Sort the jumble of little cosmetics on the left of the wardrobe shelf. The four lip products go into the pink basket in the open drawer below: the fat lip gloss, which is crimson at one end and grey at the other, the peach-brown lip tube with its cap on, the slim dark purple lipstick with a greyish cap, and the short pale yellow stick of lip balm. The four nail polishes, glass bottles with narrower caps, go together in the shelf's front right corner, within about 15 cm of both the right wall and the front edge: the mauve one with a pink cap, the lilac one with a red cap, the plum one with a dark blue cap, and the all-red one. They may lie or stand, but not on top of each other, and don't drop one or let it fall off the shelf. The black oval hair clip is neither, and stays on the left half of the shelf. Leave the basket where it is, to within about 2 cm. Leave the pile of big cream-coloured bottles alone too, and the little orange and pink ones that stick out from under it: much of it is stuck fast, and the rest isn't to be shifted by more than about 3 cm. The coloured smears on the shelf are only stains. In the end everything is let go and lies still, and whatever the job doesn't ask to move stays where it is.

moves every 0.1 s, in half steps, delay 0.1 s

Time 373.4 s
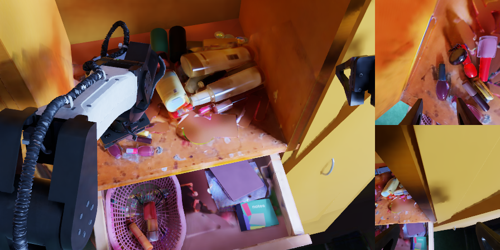C555 R568602351482555581598504519094 L459659356465591523579516559043

L496514495
L492512494
L492510494
L492510494
L493510492
L493510492
L493510492
L492510494
L492510494
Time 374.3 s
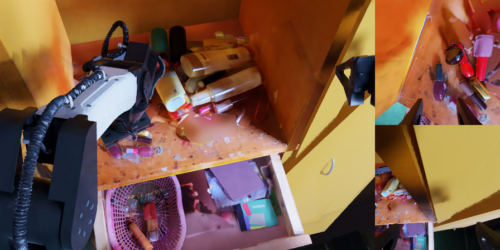C555 R568602351482555581598504519094 L459660356467591523580514558043

L494508494
L494508494
L494508494
L496508495
L496506495
L496506495
L496506495
L496506495
L496506495
L496504495
L496502498
hold
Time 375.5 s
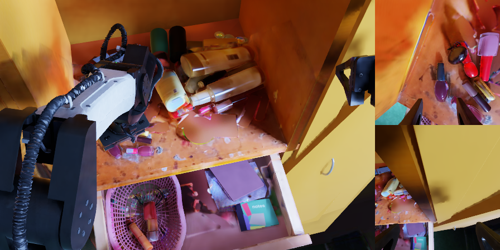C555 R568602351482555581598504519094 L459661356467592522580515559043

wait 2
L497512501501498498500
L497526501500498496500
L496534500499500493500
L497538501500500491500
L501536503500502491500
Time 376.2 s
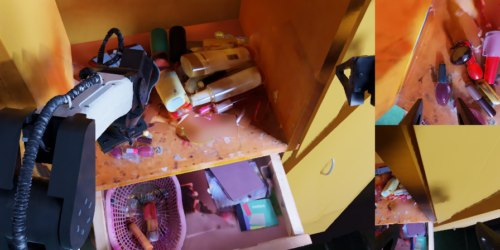C555 R568602351482555581598504519094 L458664355468592522579513560043

L504534505501502489500
L504530505501502489500
L504530505502502492500
L503528504501502494500
L504526505501502494500
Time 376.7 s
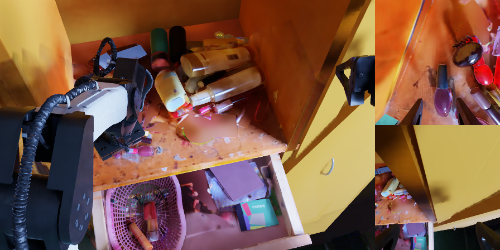C555 R568602351482555581598504519094 L457670355473594522580509560043

L503522504
L503520504
L503514504
L503510504
L503508504
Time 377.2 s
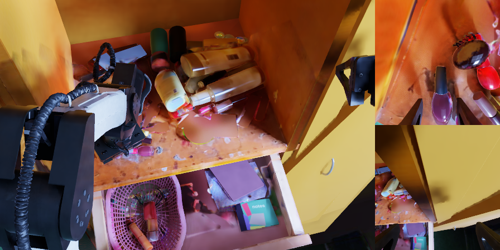C555 R568602351482555581598504519094 L457673355475594522580507560043

L503508504
L501508503
L503508504
L503508504
L503508504
L503508504
L503508504
L503508504
L503508504
L503508504
L502504501500500500495
L501500498500500500495
L501500498500500500494
L499500497498500499494
L499500497498500499494
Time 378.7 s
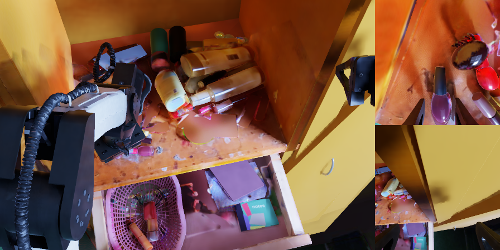C555 R568602351482555581598504519094 L457673355475594523580507560037

L499500497500500500494
L499500497500500500494
L501500498499500502494
L499500497499500502494
L500500496497500501494
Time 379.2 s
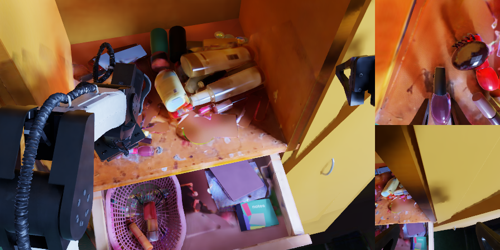C555 R568602351482555581598504519094 L457673355476594523580506560026

L500500496497500501494
L500500496499500502494
L500500496499500502494
L499500497499500502495
L499500497497500501495
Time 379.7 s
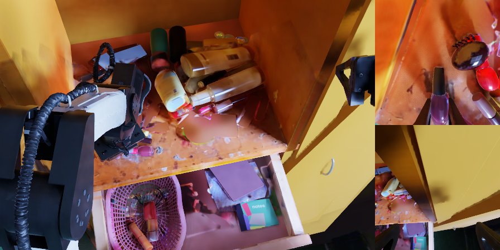C555 R568602351482555581598504519094 L457673355476594523580506560021

L500500496497500501507
hold
L500464496
L499430497
L530396500501504498500
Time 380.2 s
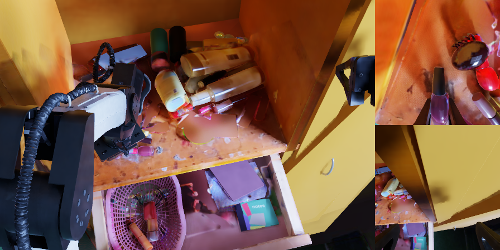C555 R568602351482555581598504519094 L457673355476594522580507560021

L562368503504508493500
L607386498507514488500
L647414492507520483500
L664452485505524478500
L662470489506524476500
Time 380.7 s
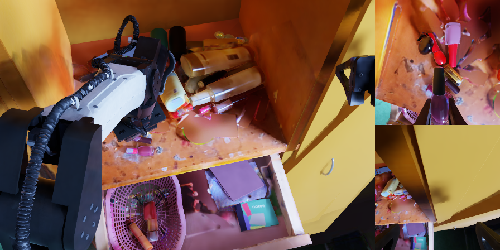C555 R568602351482555581598504519094 L473659358483595527586501551021

L656474504510524473500
L658478518513524471500
L663486534518526475500
L667490548524528481500
L663486559529526484500
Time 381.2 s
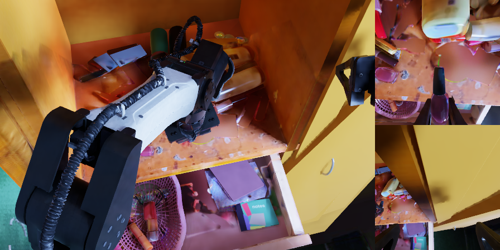C555 R568602351482555581598504519094 L502659358500595532594489532021

L658480566533526486500
L644480570532522490500
L633482569532520495500
L617496562528518494500
L600508555525514495500
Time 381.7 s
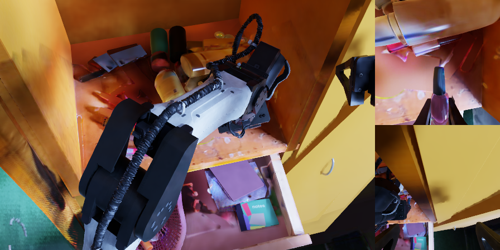C555 R568602351482555581598504519094 L529662368513590543597479515021

L571520545515510490500
L553524537508506484500
L538520527504504480500
L538516522501504476500
L530512520499502477500
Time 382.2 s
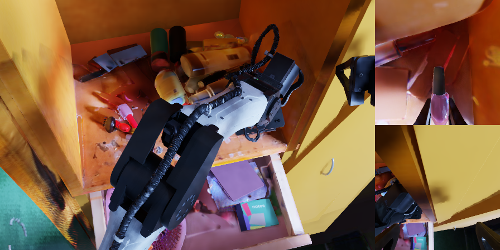C555 R568602351482555581598504519094 L539671372519588544596475508021

L522516518498500478500
L516512513497498485500
L516506508499498488500
L513506505499498493500
L512506504499498493500
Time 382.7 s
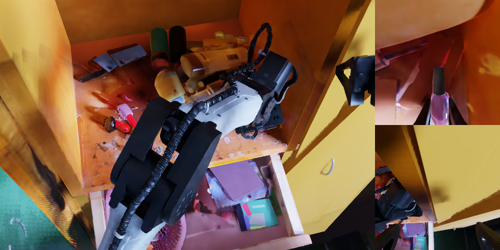C555 R568602351482555581598504519094 L541672374526587543594468508021

L512506504499498493500
L512506504500498496500
L510506503
L510506503
L510506503498498495500
L510506503498498495500
L510506503498498495500
L510506503500496496500
L510506503500496496500
L508506502
L508506502
L509506500
L508508502499500497514
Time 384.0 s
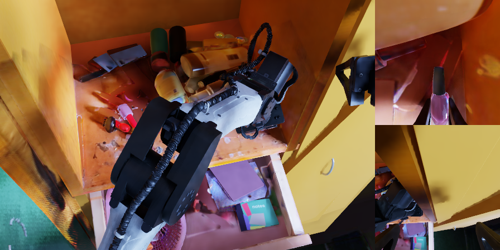C555 R568602351482555581598504519094 L541672375527586543594467508021

L509508500499500497509
L506506501
L503510499
L503510499
L503508499
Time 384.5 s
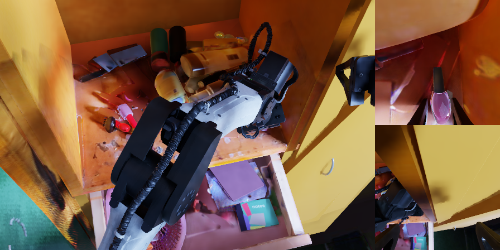C555 R568602351482555581598504519094 L542672375528586543594466508030

L503508499
L496474498
L490440497
L466402491491488500500
L446364487487478500500
L416360476479460500500
L389366462474446502500
L373396449470434505500
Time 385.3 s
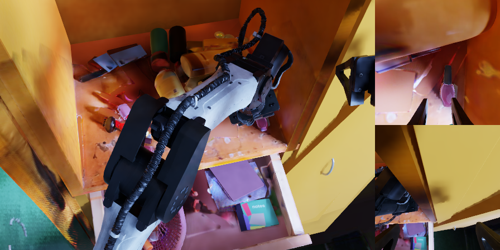C555 R568602351482555581598504519094 L534663374522590537593469521030

L366426440468428510500
L367446439468422517500
L369450440471420521500
L373444444479420527500
L375444445484420535500
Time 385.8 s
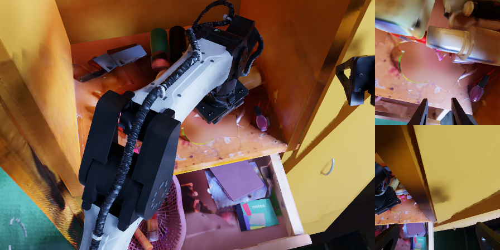C555 R568602351482555581598504519094 L513657367503597523576483563030

L375446445488422539500
L374450442492422545500
L368458441493424551500
L362460440496424554500
L357466440500428556500
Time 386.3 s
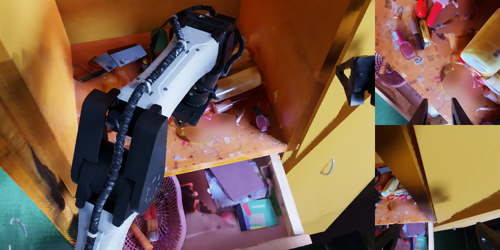C555 R568602351482555581598504519094 L495653361477597511541499591030

L353472440502430560500
L358496443500440552500
L368510450500448543500
L407520471499468520500
L446520496502482501500
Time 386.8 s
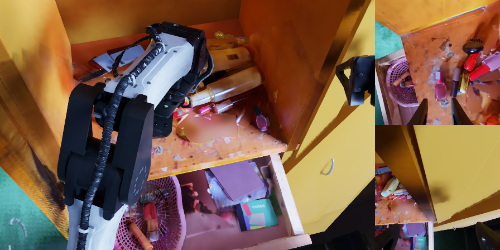C555 R568602351482555581598504519094 L473657354453588495503507600030

L478514511505494491500
L496514512502498488500
L501506498498502492500
L498500490495504497500
L497498485493504501500
